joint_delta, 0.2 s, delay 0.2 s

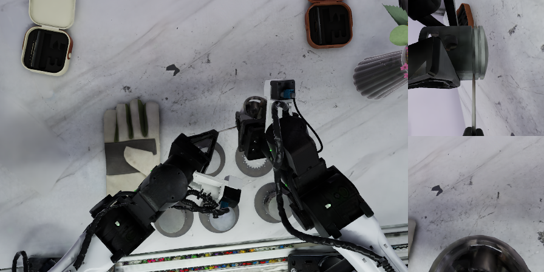R joints 32 82 62 -26 5 27, 347 -101 172, 61 29 -73, 15 -95 -26, 59. L joints -47 84 51 4 -4 78, 305 -17 182, 63 -61 -48, -47 19 -86, 2. Camera 274 12 865, 5 -2 -100, -1 -100 2

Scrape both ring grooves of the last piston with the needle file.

R500494502506504504459 L506481485470502498498
